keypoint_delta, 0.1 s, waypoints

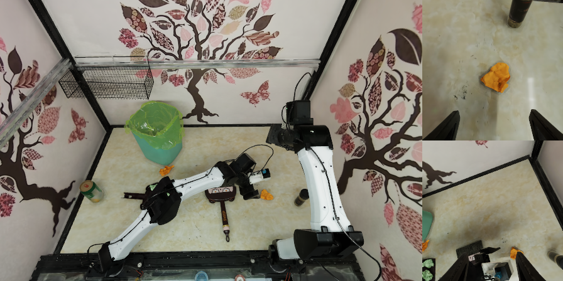R 243 553 481, -1 76 65, 95 21 -23, 56. L 200 827 415, 66 75 3, 7 -2 -100, 80. Camera 901, 0 76 65, 100 0 0

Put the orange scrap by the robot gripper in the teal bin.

R500500499495499502504501499 L518513500509487487522484496
